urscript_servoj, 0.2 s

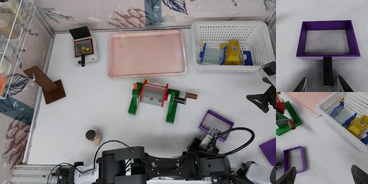R joints -32 82 69 -64 -44 -72, 299 -358 207, 50 50 -71, 70 -71 -1, 94. L joints -85 129 84 -13 -38 -43, 144 -196 33, 65 -36 -67, -51 -86 -3, 50. Camera -11 7 905, 40 8 -91, 2 -100 -8
servoj([-0.5630, 1.4362, 1.2075, -1.1220, -0.7616, -1.2641]) # right
rq_move(0) # right
servoj([-1.4799, 2.2522, 1.4625, -0.2295, -0.6674, -0.7454]) # left
rq_move(119) # left

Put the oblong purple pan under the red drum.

servoj([-1.4708, 2.2668, 1.4667, -0.1809, -0.6430, -0.7246]) # left
rq_move(121) # left
